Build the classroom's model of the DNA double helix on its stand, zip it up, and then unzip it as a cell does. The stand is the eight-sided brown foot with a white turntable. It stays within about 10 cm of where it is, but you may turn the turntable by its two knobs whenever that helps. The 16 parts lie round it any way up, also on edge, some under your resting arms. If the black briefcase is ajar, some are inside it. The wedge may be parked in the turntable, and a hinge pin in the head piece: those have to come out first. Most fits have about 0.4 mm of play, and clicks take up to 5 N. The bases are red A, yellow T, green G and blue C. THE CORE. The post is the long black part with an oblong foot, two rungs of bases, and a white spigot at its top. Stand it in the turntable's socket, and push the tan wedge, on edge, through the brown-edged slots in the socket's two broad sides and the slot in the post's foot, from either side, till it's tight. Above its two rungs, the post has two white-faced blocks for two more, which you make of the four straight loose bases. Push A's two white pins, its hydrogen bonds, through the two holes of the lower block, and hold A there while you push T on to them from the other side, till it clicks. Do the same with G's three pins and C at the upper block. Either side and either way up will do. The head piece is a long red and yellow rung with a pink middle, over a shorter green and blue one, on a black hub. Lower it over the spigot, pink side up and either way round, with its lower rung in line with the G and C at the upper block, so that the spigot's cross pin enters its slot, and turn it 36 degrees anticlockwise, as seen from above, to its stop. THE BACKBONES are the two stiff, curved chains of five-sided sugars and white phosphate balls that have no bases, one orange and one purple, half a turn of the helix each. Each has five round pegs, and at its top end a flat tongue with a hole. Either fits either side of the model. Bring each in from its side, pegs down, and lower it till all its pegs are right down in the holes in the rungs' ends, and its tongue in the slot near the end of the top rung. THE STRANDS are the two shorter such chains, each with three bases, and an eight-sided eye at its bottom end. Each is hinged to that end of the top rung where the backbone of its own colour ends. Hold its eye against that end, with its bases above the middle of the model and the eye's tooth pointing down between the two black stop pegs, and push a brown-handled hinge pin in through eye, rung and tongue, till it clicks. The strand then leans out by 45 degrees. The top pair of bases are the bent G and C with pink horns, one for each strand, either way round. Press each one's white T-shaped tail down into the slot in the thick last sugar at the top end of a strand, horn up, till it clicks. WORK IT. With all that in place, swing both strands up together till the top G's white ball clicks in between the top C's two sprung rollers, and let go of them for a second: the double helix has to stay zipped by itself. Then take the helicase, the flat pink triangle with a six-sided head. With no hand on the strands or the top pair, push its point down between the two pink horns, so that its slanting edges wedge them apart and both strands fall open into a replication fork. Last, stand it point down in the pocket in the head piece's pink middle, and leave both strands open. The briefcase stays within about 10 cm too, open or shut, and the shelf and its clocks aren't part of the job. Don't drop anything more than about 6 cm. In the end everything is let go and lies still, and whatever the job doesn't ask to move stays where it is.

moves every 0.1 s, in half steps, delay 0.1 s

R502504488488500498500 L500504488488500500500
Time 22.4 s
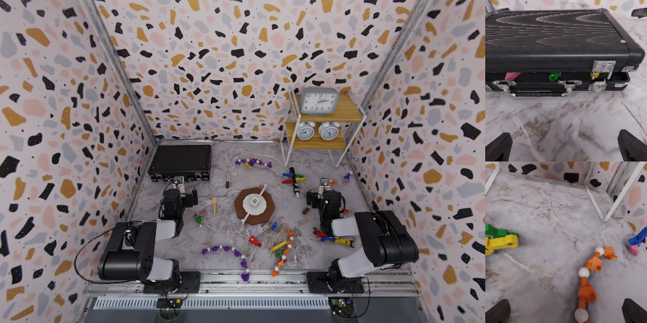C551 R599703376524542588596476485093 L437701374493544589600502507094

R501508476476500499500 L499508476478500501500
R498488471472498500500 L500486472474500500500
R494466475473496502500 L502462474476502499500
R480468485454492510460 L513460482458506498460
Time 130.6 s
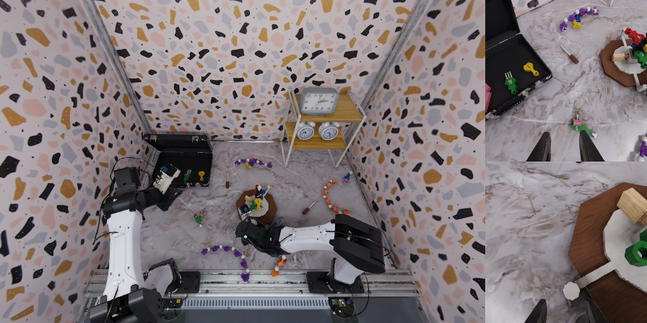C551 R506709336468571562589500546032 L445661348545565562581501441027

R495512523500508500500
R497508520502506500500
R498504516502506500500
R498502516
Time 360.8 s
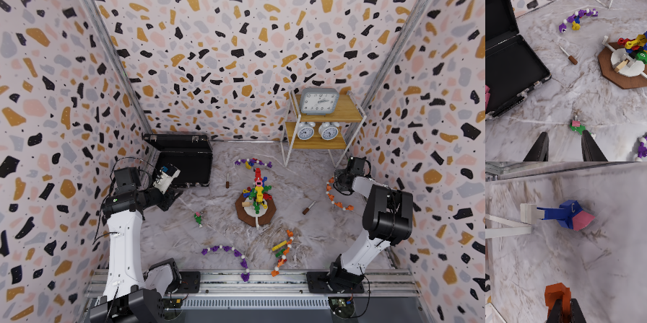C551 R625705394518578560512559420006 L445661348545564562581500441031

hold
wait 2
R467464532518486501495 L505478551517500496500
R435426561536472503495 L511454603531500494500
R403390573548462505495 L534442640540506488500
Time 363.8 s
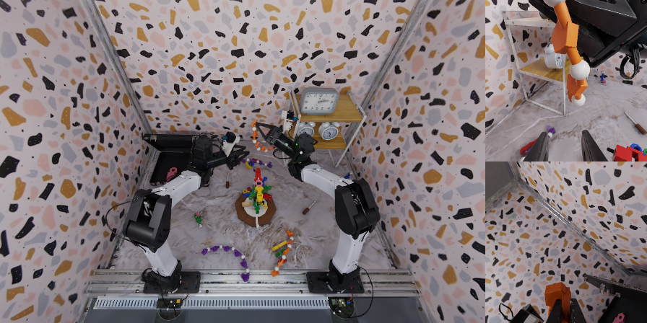C551 R515626403419470550512575565006 L508653392587511547548499412031

R478510497510494499495
R490508501506498499495
R492508503
R491512505
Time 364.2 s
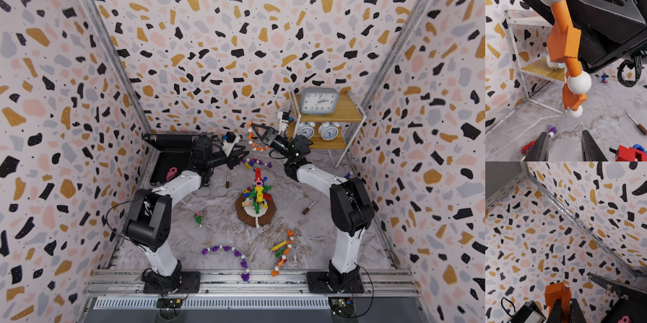C551 R512625401418467546509572569006 L508653392587511548548499413031

R491512505
R491514505
R493514503
R494510501
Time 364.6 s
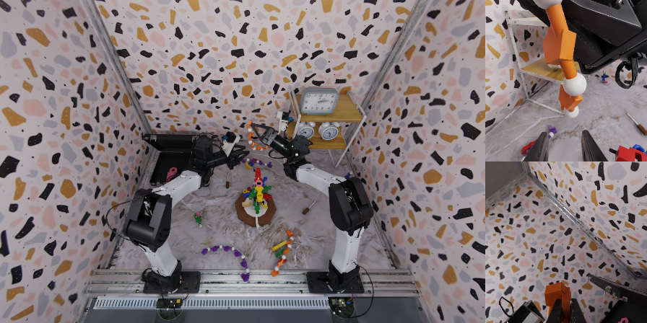C551 R512626402418466546510571570006 L508653392587511548548499412031

R496504499
hold
hold
hold
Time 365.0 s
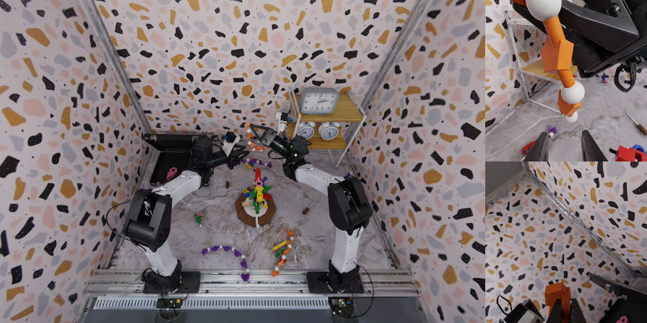C551 R511627402417467545510571570006 L508653392587511548548499412031

hold
L511500508498498498500
L520500515499494496500
L520500515499494496500
L518504513
L516500512
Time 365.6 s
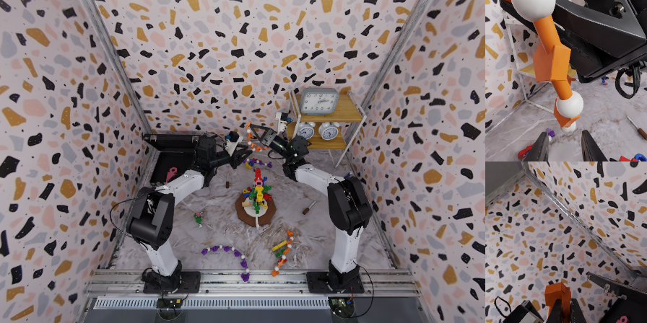C551 R511627402417467545510571570006 L511653393587511548549498413031

L516498512500498498500
L517498510
L515500508
L513502508
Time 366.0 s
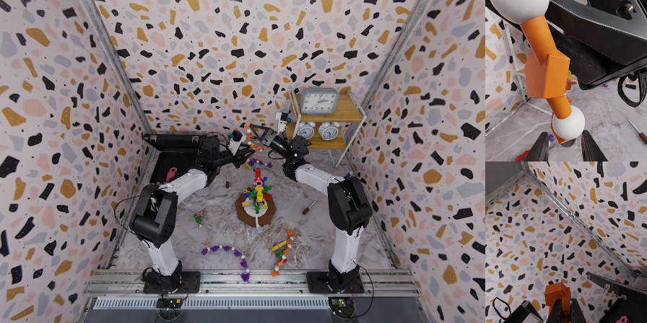C551 R511627402417467545510571570006 L514653394587510549549497413031

L515504506500500498500
L513504506
L507504505
L501500504
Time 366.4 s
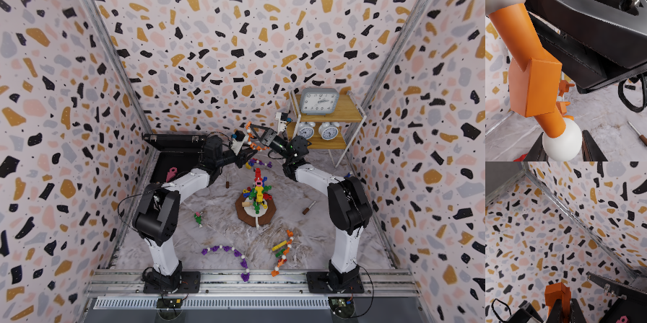C551 R511627402417467545510571570006 L517654395587511548549497413031

L499496504
L499496504
L499498504
L499498504
hold
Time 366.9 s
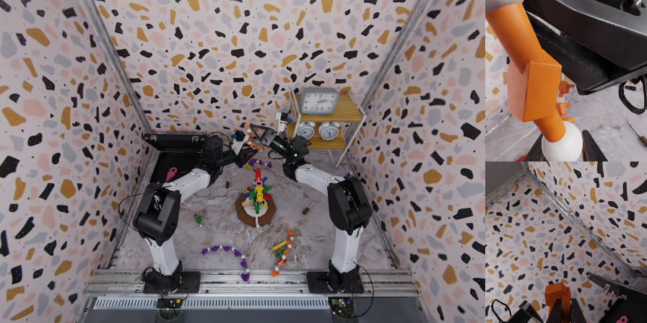C551 R511627402417467545510571570006 L517654395587510548549497413031

hold
hold
hold
L498500500500500502469
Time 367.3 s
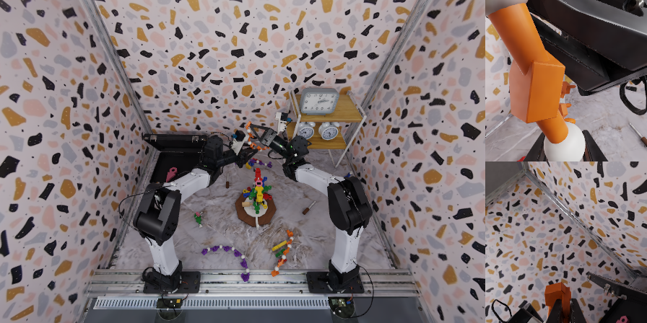C551 R511627402417467545510571570006 L517653395587510549549497413031

L498500500500500502469
L503500496502504502485
L503502496502504502486
L503502496502504502486
R502504502 L503502496
R500504502 L503502496
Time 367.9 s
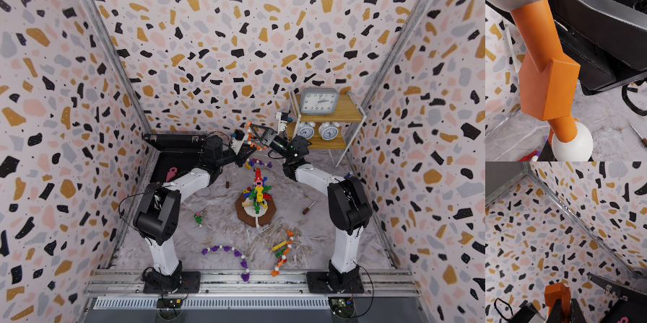C551 R511626402417466545509571570006 L516653396586510550550496414015

R500504502 L503504496
R500504502 L503504496
R500504502 L503504496
R500504502 L503504496
R500504502 L503504496
R500504502 L503504496
R500504502 L501504496
L501504496
L503502496
L501502496
L501502496
R500502500498498500516 L501502496
R500502500498498500516 L501502496
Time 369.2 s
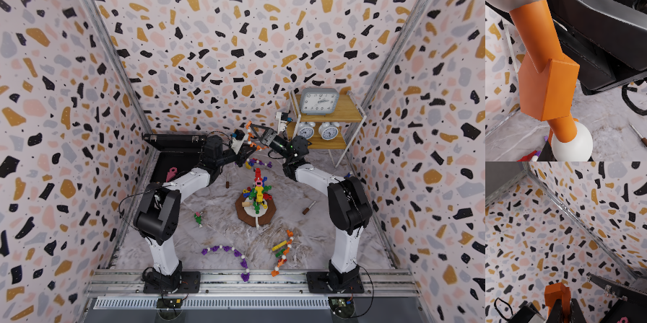C551 R511627402417466545509571570008 L516653396587510549549497413015

R500502500498500500513 L503500496
R500496498
R500496498 L502500498494498497490
R500496498 L502500498494498497490
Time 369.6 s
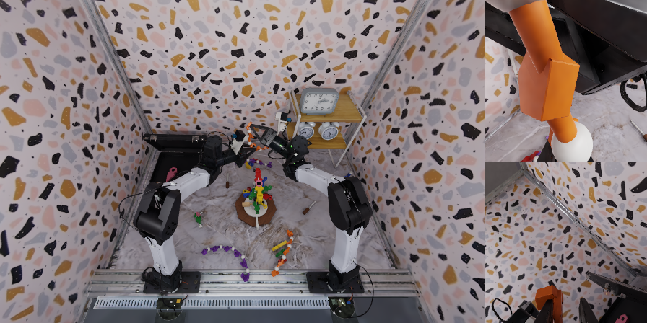C551 R511627402417468546510572569021 L516654396587510548548499412015

R511500492 L502500498494498497490
R525504483500504498500 L502500498494498497490
R531508478498506498500
R536506475498506498500
R536510473501504492500 L493488509503494496490
R534520473502504484500 L486486514503492496490
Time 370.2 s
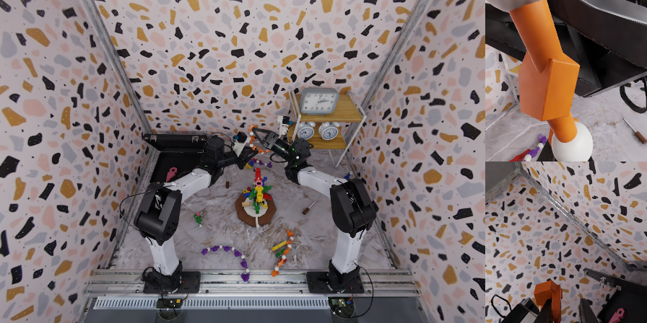C551 R514631400417471548512574566021 L519655393588512545546496411015

R531554468510502461500 L469512504525492526490
R525586465519498440500 L457538492547492555490
R532610434527488425500 L444552468558496577490
R536620402534478418500 L432548452562502586490
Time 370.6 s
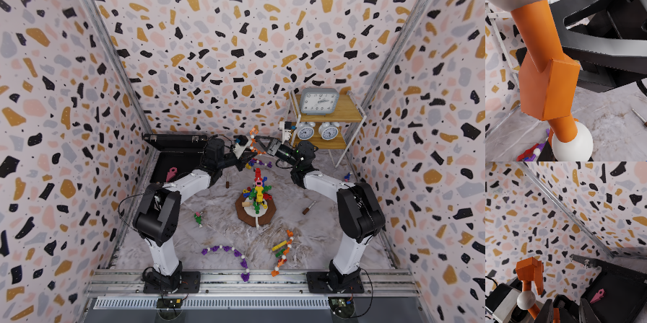C551 R518640396413485548525570567021 L517659392586517547546511412015

R547610371535472426500 L431538446559508581490
R549592358537468439500 L431538444554512576490
R547576359531470456500 L433548446546514573490
R542566367525474467500 L435556444540516572490
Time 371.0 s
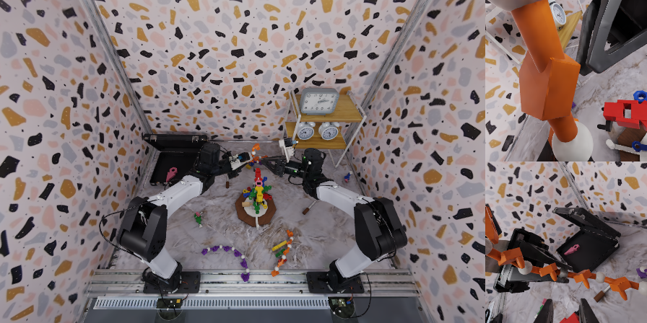C551 R526658376408513536538548579021 L508663383579534551528554421015

R531550395519480479500 L436558440538520572490
R523534423516486484500 L433560436536524574490
R519528440516488488500 L433552434533524567490
R518530442514488490500 L434544436532522561490
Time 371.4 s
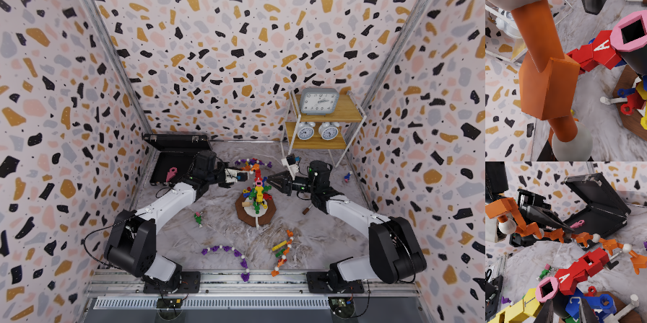C551 R529664364407520530536540584021 L501669375572546551503572431015

R513534441514486490500 L474534442519512539490
R506534442516486490500 L513524449508502517490
R502534444516484490500 L537524453499500506490
R500536441516484490500 L545524454497502504490
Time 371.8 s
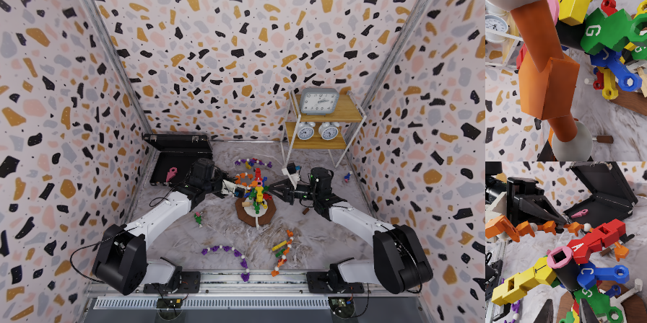C551 R531670356407524527534535587021 L499673366567553551485578439015

R494532445514482490500 L520510475
R489530448513482492500 L503498492
R489528452511482494500 L492492501502494498490
R488530454511482494500 L492494501
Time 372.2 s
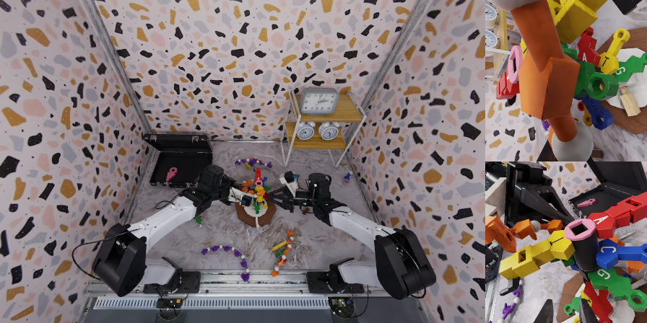C551 R530676350407528522530530591021 L505676361568555549483577439015

R487530454511482494500 L492496499
R485530453511480494500 L492496497
R489524462507486495500 L494496497
R496516475505490497500 L496500497
